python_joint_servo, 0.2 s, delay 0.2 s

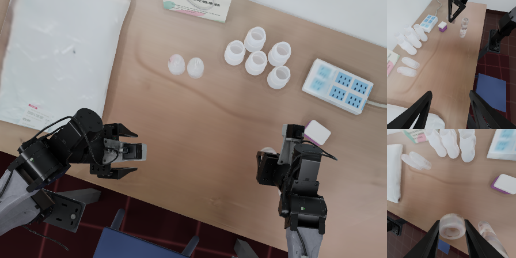R joints 12 78 66 -51 -16 8, 306 -192 171, 36 37 -85, 20 -93 -32, 44. L joints -29 64 66 -55 29 34, 209 107 237, 22 -67 -71, -95 -30 -2, 70. Camera 208 -39 1412, 8 3 -100, 33 -94 0
right.servo_j([0.205, 1.358, 1.160, -0.898, -0.282, 0.140])
right.gripper.move(0.044)
left.servo_j([-0.505, 1.112, 1.147, -0.958, 0.511, 0.601])
left.gripper.move(0.070)

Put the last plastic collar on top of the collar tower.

right.servo_j([0.148, 1.438, 1.310, -1.252, -0.091, -0.216])
right.gripper.move(0.033)
left.servo_j([-0.419, 1.015, 1.031, -0.836, 0.586, 0.546])
left.gripper.move(0.071)
